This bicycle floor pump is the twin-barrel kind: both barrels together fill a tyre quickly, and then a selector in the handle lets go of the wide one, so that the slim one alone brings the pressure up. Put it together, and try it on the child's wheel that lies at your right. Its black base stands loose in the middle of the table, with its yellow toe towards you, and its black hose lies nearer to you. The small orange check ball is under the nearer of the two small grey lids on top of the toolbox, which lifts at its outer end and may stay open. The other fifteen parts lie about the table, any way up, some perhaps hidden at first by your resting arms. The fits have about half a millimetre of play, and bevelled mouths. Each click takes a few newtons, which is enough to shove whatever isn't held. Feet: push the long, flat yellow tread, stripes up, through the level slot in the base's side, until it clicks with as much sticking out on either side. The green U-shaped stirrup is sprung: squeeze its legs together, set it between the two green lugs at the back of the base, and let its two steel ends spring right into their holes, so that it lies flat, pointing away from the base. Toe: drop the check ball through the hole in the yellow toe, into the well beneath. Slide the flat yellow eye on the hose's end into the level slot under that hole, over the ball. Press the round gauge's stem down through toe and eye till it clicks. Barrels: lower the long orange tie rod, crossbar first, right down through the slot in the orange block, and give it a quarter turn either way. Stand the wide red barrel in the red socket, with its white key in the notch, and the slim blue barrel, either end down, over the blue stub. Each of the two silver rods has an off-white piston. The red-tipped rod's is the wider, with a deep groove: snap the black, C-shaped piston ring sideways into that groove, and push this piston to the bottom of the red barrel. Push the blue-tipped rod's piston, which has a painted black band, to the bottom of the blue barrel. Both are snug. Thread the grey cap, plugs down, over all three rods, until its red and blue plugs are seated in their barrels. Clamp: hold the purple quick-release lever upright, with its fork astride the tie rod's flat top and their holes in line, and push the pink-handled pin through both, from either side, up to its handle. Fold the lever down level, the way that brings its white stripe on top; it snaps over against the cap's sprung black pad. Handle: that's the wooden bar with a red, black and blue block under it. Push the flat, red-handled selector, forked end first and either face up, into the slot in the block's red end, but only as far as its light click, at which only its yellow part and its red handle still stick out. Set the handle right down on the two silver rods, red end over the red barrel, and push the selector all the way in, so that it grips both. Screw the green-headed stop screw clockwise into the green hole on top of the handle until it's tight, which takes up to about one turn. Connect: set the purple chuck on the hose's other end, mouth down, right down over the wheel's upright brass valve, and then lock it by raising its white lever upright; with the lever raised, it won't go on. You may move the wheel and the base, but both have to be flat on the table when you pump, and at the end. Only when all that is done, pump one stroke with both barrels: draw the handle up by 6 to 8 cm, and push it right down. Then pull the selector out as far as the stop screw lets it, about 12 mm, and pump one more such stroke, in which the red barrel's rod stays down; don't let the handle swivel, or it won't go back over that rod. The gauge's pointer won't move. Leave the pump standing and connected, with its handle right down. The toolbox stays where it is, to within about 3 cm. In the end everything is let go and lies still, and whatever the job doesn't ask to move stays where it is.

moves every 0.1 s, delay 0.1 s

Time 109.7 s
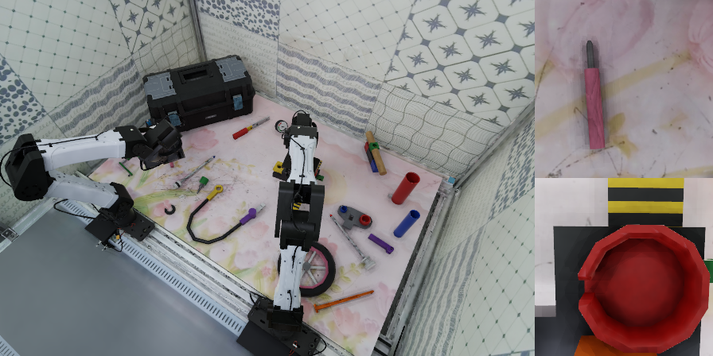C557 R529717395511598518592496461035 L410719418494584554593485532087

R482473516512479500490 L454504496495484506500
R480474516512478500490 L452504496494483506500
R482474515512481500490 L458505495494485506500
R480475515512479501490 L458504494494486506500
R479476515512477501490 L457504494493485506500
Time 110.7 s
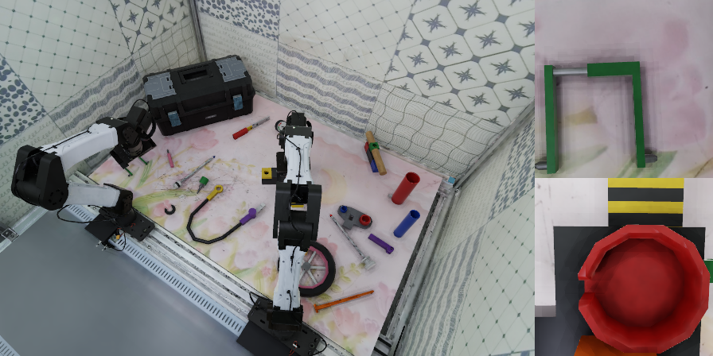C557 R520717398500598522600499506035 L379722421466588534567497574087

R476481519511476503490 L494496497498501503500
R474482520511473503490 L497495497
R472484521510471503490 L497495496
R471488520509470503490 L497495496
R470492517508469503490 L497495496
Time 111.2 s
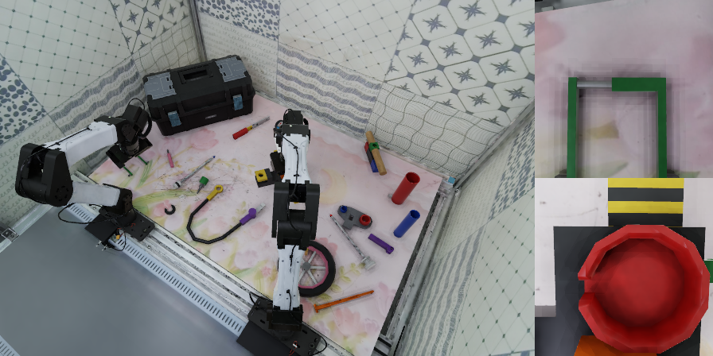C557 R514716401492597524594499534035 L378723421466588533568499573087

R470493515507469504490 L497495496
R470492514507469504490 L497495496
R470490515507469504490 L497495496
R469490514507469504490 L497495496
R468491512506469505490 L497495496
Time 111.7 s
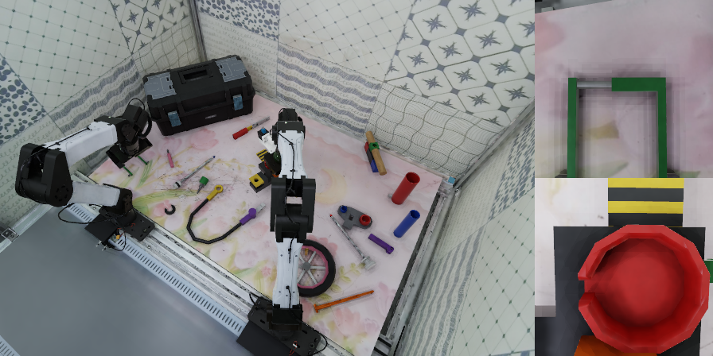C557 R507719404484597520577500564035 L378722421466588533568499573087

R468493510505469505490 L498496497
R471499508505473505490 L498497498
R474504507504477505490 L498499499
R477505505504482506490 L498499499
R481504506504488506490 L498499500
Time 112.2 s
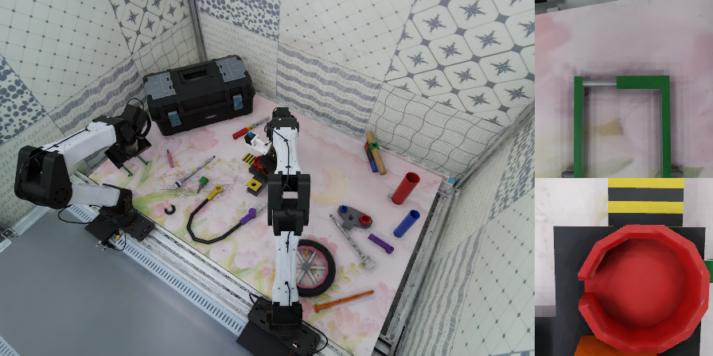C557 R501724406478597513555501583035 L378722420465588533568499573087

R484500507505492506490 L498499500
R485498507506495506490 L498499500
R485500507505496506490 L498499500
R486502505504497506490 L498499500
R486502506504498505490 L498499500
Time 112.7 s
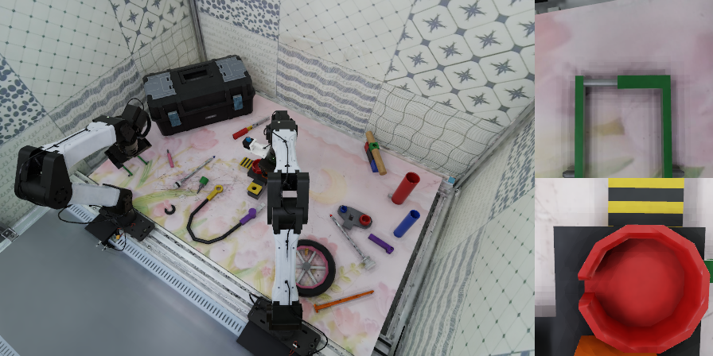C557 R501726406477597513551501586035 L378722420465588533568500573087

R486502506504498506490
R486500505504498506490
R486497505504498506490
R486496505504498505490
R486494505504498505490
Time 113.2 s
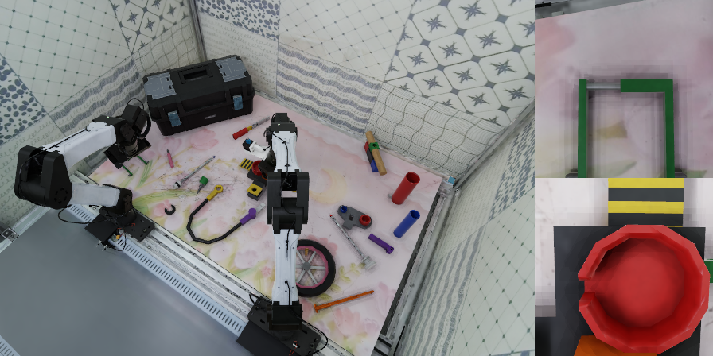C557 R501728406477596513551500586035 L377721420464587533568500573087

R486494504504498505490
R486494504503498506490
R486494503503498505490
R486493504503498505490
R486493504503498505490
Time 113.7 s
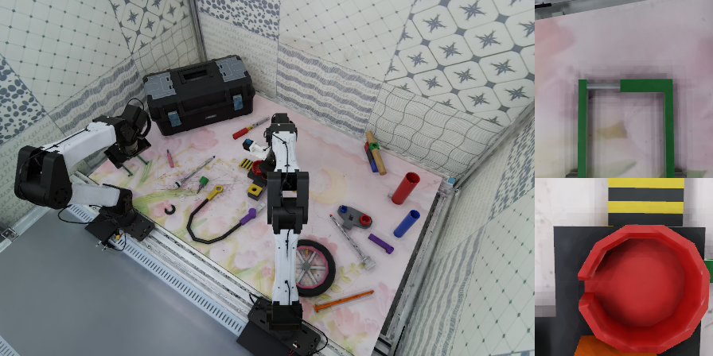C557 R501729406477596514551500586035 L377721420464587533568500573087

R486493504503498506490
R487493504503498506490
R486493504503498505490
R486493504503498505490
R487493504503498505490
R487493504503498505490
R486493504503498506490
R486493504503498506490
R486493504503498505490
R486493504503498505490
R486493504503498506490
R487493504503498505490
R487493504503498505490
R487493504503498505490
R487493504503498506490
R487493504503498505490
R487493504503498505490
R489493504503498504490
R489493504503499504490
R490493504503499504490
